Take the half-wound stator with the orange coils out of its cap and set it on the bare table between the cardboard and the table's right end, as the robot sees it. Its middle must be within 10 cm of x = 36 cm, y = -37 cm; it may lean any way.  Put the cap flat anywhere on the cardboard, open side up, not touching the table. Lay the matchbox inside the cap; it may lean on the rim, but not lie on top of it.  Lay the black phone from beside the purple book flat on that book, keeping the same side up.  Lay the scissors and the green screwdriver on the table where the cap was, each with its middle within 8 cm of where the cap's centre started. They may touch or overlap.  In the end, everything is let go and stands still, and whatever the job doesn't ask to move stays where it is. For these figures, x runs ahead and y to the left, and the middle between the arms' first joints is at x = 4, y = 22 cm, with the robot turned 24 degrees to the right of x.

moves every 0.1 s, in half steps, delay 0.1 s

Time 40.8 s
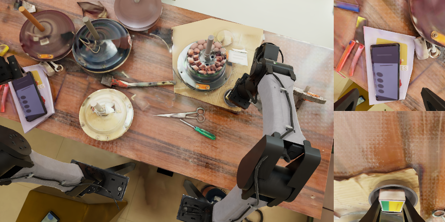C579 R561685302493600503445499416031 L376662312493598517591499541092

R500500498500500500507
hold
hold
R500496502
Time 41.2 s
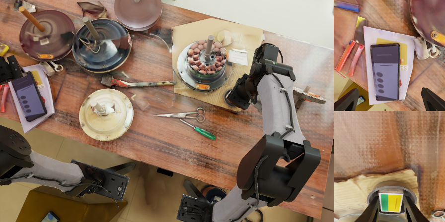C579 R560685302493600502445498417038 L376662312493598517591499541092

R500496502
R500496502
R500470498
R499442496
R487416478
R478394460502498498500
R452400422501496496506
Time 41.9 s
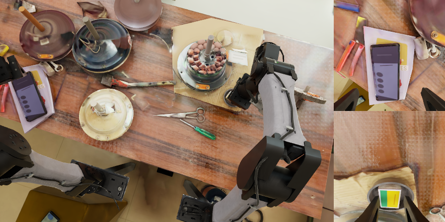C579 R560682301493600502445497417038 L376662312493598517591499541092

R431418389499494494506
R419454361493494493505
R423478360492494491500
R435494378494496489500
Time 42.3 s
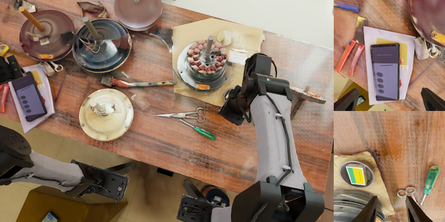C579 R548673285494600501449497414044 L376662312493598517591499541092

R445502397500498488500
R470514441504500489500
R491524473507504493500
R507516503509506494500
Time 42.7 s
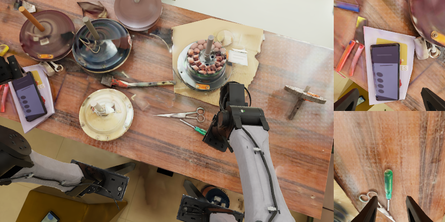C579 R538676267497600495453494412044 L376662312493598517591499541092

R508504511511504494500
R508494511509502494500
R507492507507502495500
R507490503505502495500
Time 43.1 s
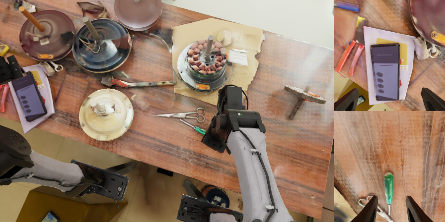C579 R538678268497600497451496413044 L376662312493598517591499541092

R506490501505502495500
R506490499
R504492499
R502494502
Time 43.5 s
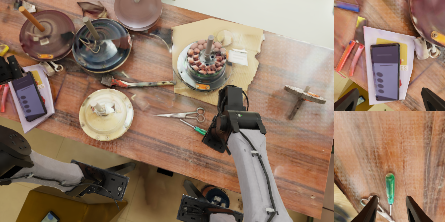C579 R539677268499600499450498413044 L376662312493598517591499541092

hold
hold
hold
R497520507507498515500
R496540513514498530500
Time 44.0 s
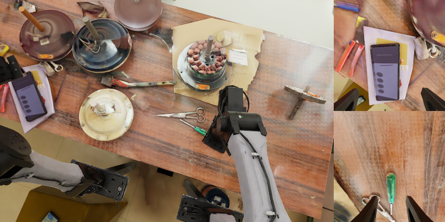C579 R539677268500600500450499413044 L376662312493598517591499541092

R493556514514496528500
R490556520513494522500
R485546526511492514500
R486544521508492511500
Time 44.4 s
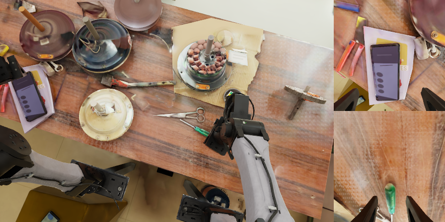C579 R540684268492600504449499414044 L376662312493598517591499541092

R488534511504494507500
R490524502502494508500
R490516502500494508500
R490512500499494506500
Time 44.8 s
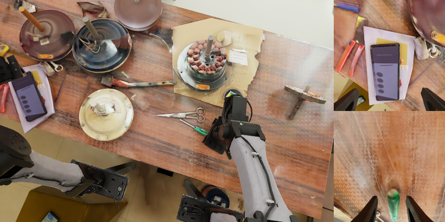C579 R539688269491599507449501414044 L376662312493598517591499541092

R490512500497494507500
R492512500497494507500
R489510498497494507500
R489512498497494507500
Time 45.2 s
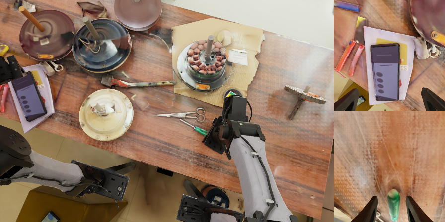C579 R539688269491599507449502414044 L376662312493598517591499541092

R491510498497494507500
R493510497497496505500
R498504498
hold
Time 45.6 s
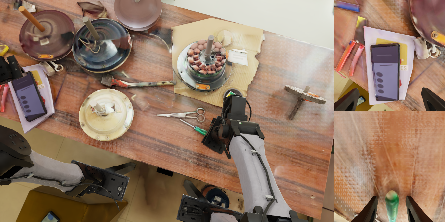C579 R538689269488599506451500413044 L376662312493598517591499541092

hold
R500502500500502500460
R500502500500502500460
R502502502500502500475
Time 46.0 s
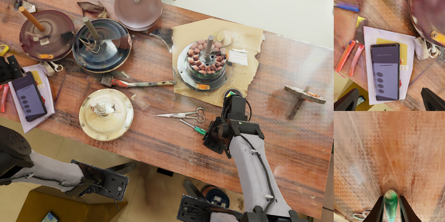C579 R538689269487599506452499412020 L376662312493598517591499541092

R504502501500502498485
R504502501500502498485
R504502501500502498485
R504470501
R506440501
R538422484500518498490
R571410469502532498490
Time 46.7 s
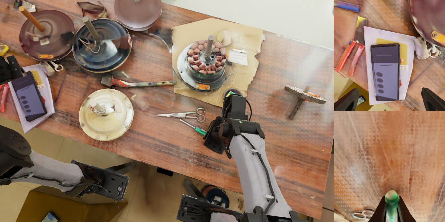C579 R538687269487599505451498413016 L376662312493598517591499541092

R613424443502552498490
R632444427500562498490
R637468421498564498490
R634484418498564498490
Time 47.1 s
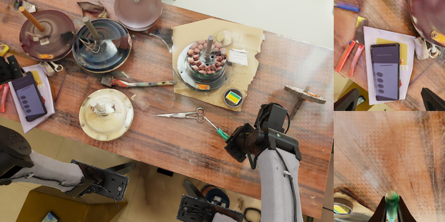C579 R556679262489599510428499431016 L376662312493598517591499541092

R606504430498552498490
R582518441498540498490
R542536465498520498490
R524548487499508496490
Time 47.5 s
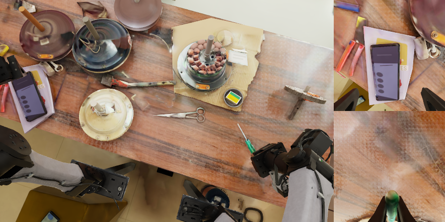C579 R574681251491599512410498456016 L376662312493598517591499541092

R514544497
R515534503503502493490
R518516507505502493490
R517506505503502493490
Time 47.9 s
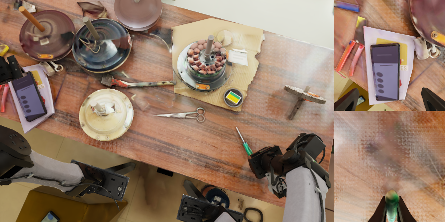C579 R574688249490599511410496457016 L376662312493598517591499541092

R515498501503502493490
R510498500
R508496498
R507496496
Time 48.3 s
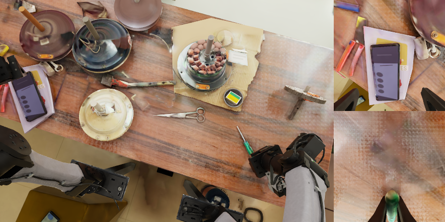C579 R575689250492599512410498457016 L376662312493598517591499541092

R507496496
R505496497
R504496499
R504496499
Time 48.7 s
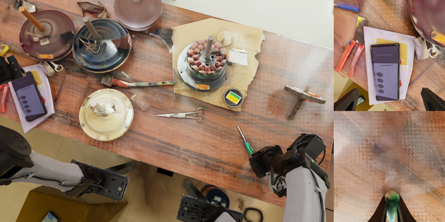C579 R575689250492599512409498458016 L376662312493598517591499541092

R504496499
R504496499
R504496499
R502496500
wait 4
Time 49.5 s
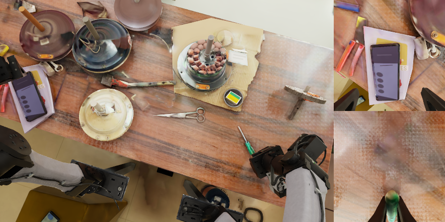C579 R576688250493599513409499458016 L376662312493598517591499541092

hold
R500500500498500500516
R500500500498500500516
R498500500500500502513
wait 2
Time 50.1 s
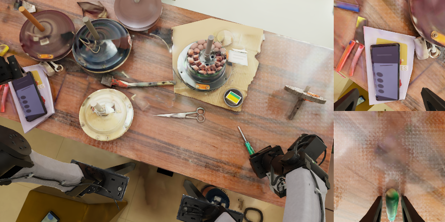C579 R576688250494599512409499458030 L376662312493598517591499541092

hold
R496470499
R493440495
R471414510498488500500
R448402525498476498500
R405424546492454500509
R374450554486442501509
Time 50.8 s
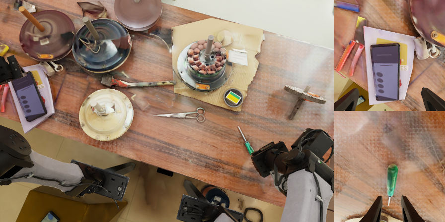C579 R572677254495599514414503450032 L376662312493598517591499541092

R362468562484436499510
R366476566485438497506
R373486570484440493505
R378496572486440491500
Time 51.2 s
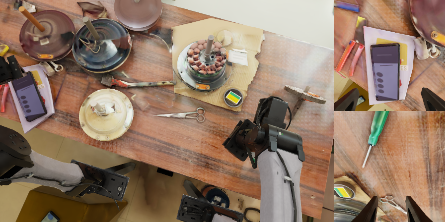C579 R549671267492599509441503419044 L376662312493598517591499541092

R378502573487438488500
R378506575489438488500
R386512572491438487500
R393518568491436485500
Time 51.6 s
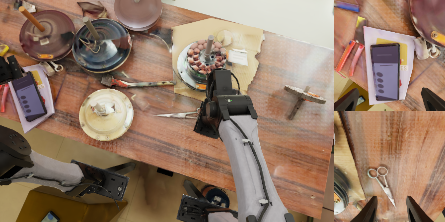C579 R527671280494600504474502404045 L376662312493598517591499541092

R433532542491456487500
R466546521492472489500
R494538501493488493500
R503528504495494495500
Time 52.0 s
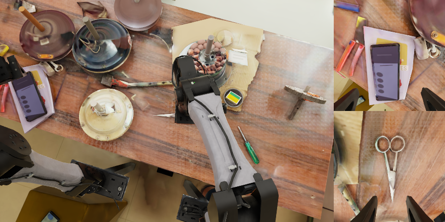C579 R514674287498600500496500400045 L376662312493598517591499541092

R505522503497496495500
R504522501497498495500
R504522501497498496500
R504522501
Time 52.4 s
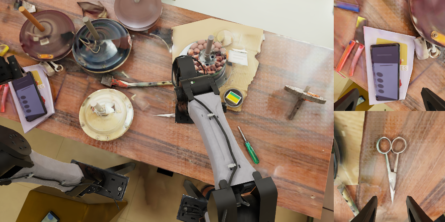C579 R515674288498600501497501400045 L376662312493598517591499541092

R502520500
R502514500
R502506500
hold
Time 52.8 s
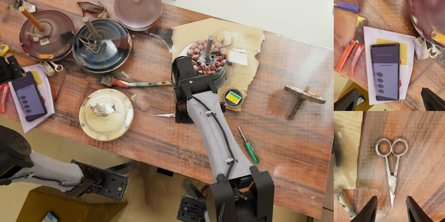C579 R515677288499600499498499400045 L376662312493598517591499541092

hold
hold
R496522503
R493546505498498500500
R493560505
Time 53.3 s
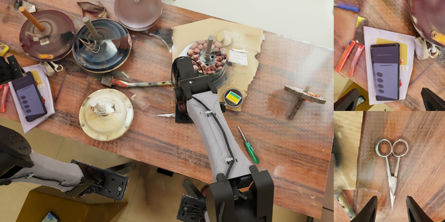C579 R515678288500600499498499400045 L376662312493598517591499541092

R493562505
R493544507
R492532512506500501500
R494518509506500501500
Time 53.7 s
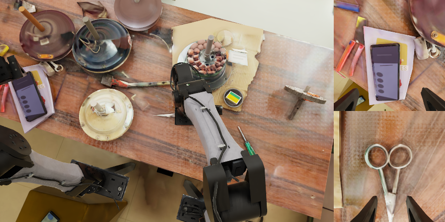C579 R515688287500600497499497400045 L376662312493598517591499541092

R496510503
R496504499
R496504499
R496504499
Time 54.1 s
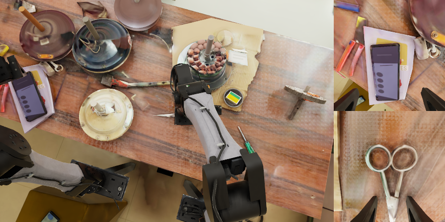C579 R515689288500600498499498400045 L376662312493598517591499541092

R496504499
R496504499
R496504499
R496504499
R496504499
R496504499
R496504499
R496504499
R496504499
R496504499
R496504499502500500460
R496504499502500500460
R495504497500500500474
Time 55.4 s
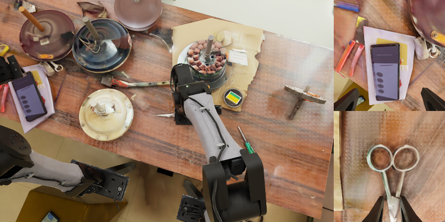C579 R515689288500600498499498400021 L376662312493598517591499541092

R496502501502500502483
R496504501502500502483
R496504501502500502483
R496472501
R498442500
R531424492502512502490
R566408483502524502490
R611410472504542501490
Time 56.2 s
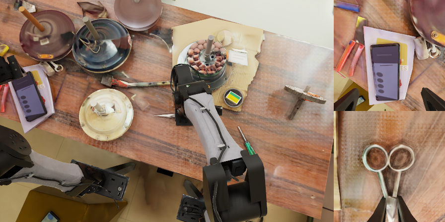C579 R517687287500600497497497400017 L376662312493598517591499541092

R643424461504554501490
R654450445498558500490
R653468437494560501490
R647476440496558501490
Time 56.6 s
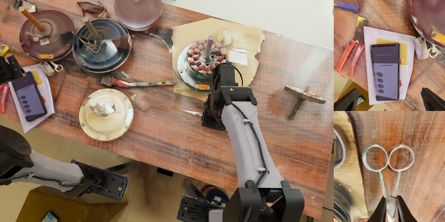C579 R540679283500600500471500404017 L376662312493598517591499541092

R646478444500558500490
R642480447502556500490
R641484449502556500490
R616498460502546500490
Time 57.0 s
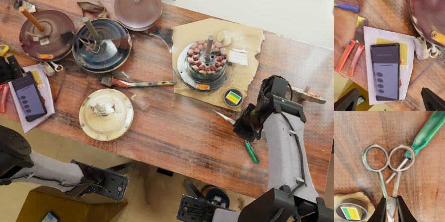C579 R565680274499600498441498420017 L376662312493598517591499541092

R593512473502536500490
R554530493504520499490
R527542505504508499490
R512538508506504499490
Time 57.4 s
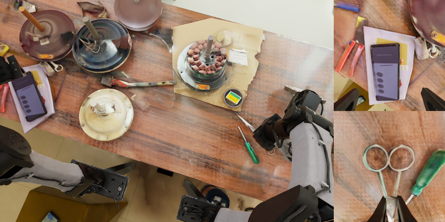C579 R579684268498600498427497432017 L376662312493598517591499541092

R506534509
R508518511
R508506511
R507498507
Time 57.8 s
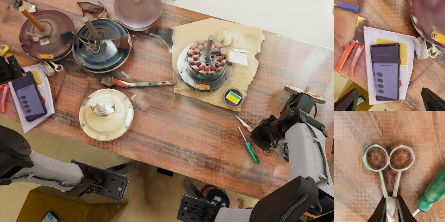C579 R579689269499600498427498432017 L376662312493598517591499541092

R505498503
R505498503
R505498503
R505498503
R505498503
R503498504
R501498504
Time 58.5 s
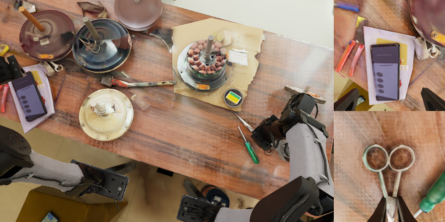C579 R580689269499600499426499433017 L376662312493598517591499541092

R499498504
R499498504
R499498504
R499498504500500500515
R499498504500500500515
R499498504500500500514
hold
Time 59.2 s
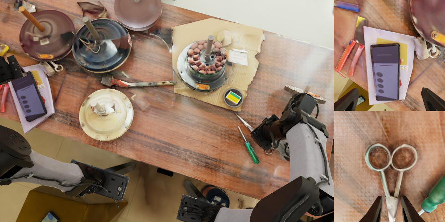C579 R580689269499600500426499433031 L376662312493598517591499541092

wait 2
R498470498
R498442498
R491410487498500500507
R482386473498500500507
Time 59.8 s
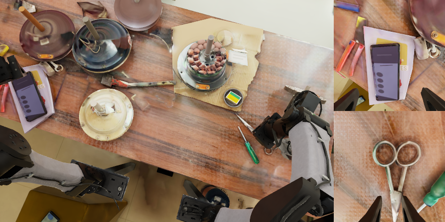C579 R581686271500600500426500433033 L376662312493598517591499541092

R465372448496500503540
R456366431496500501539
R453392428495500503537
R456418431495500503517
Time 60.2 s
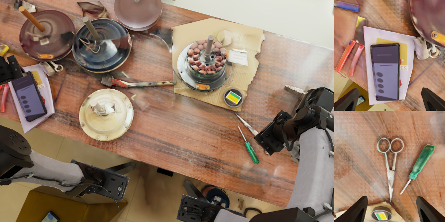C579 R579669267501600502426502433079 L376662312493598517591499541092

R467452449493500504508
R477470466
R485480478
R491480484
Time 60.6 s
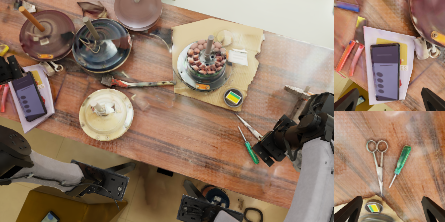C579 R575664262499600499426499433091 L376662312493598517591499541092

R491480487
R493480487
R494482491
R496484493
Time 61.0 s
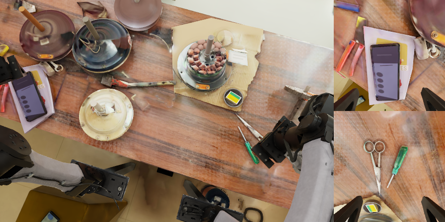C579 R575663261498600499426498433091 L376662312493598517591499541092

R499492496
hold
hold
hold
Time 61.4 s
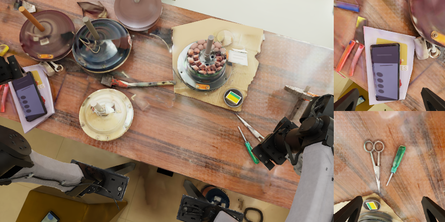C579 R574661260499600499426499433091 L376662312493598517591499541092

hold
hold
hold
hold
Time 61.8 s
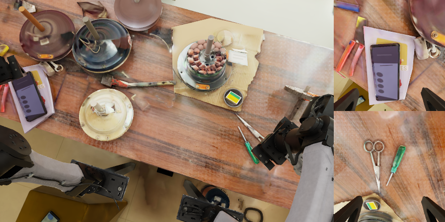C579 R574661260499600499426498433091 L376662312493598517591499541092

hold
hold
hold
hold
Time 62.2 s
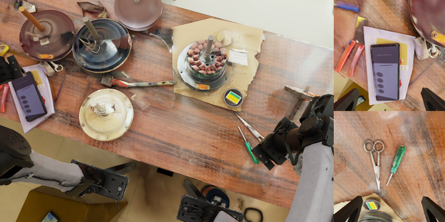C579 R574661260499600499426498433091 L376662312493598517591499541092

hold
hold
hold
hold
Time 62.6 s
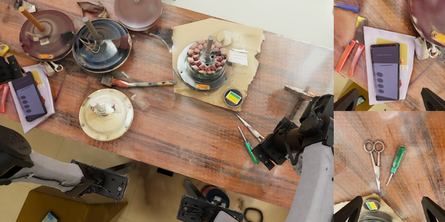C579 R574661260499600499426499433091 L376662312493598517591499541092

done
